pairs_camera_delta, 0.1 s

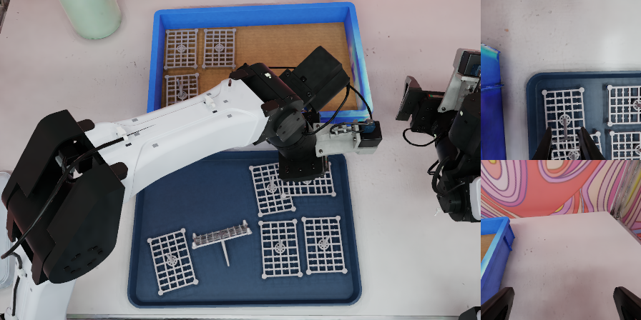R 338 -127 729, 13 -74 66, 99 12 -6, 96. L 122 8 702, 43 37 83, -2 92 -39, 28. Camera 725, -3 -41 -91

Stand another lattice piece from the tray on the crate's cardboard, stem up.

R: position x=+0 y=+0 z=+0 | L: position x=+0 y=+6 z=+16 rotation rx=+0.4 ry=-1.1 rz=+0.0 grip=-8
